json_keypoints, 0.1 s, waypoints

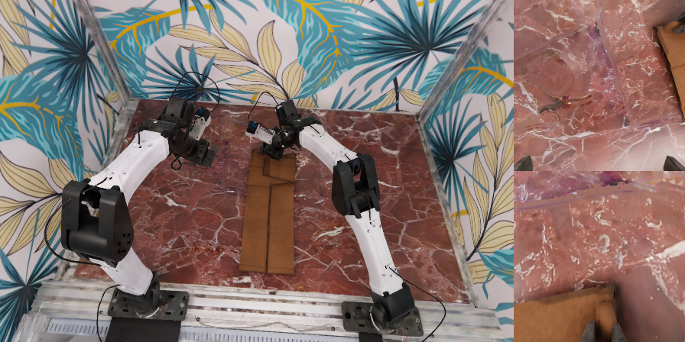R 512 29 28, 21 55 -81, 96 -26 7, 12. L 401 217 152, 45 -17 -88, -35 -94 1, 93. Camera -126 31 884, 54 1 -84, 5 -100 2
{"right": {"points": [487.6, -36.4, 125.6, 497.0, 33.5, 27.3, 527.4, 25.2, 29.4]}, "left": {"points": [347.4, 237.5, 257.8, 381.4, 163.6, 152.8, 420.8, 270.0, 152.1]}}

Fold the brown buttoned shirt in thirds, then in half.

{"right": {"points": [487.0, -36.9, 125.1, 502.5, 32.0, 27.6, 521.8, 26.7, 29.0]}, "left": {"points": [346.6, 238.5, 257.4, 381.0, 163.7, 153.2, 419.5, 270.8, 151.2]}}
